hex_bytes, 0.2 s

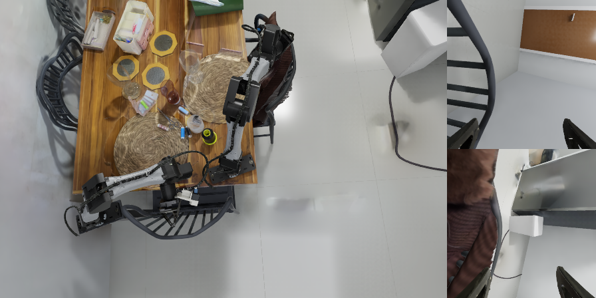R 154 1036 692, 54 55 64, 51 -82 28, 69. L -304 1035 -39, 13 37 -92, 14 -92 -36, 92. Camera 1160, -11 97 22, 99 11 0

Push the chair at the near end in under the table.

8008008008008008003EF8058027FB8008127F8000
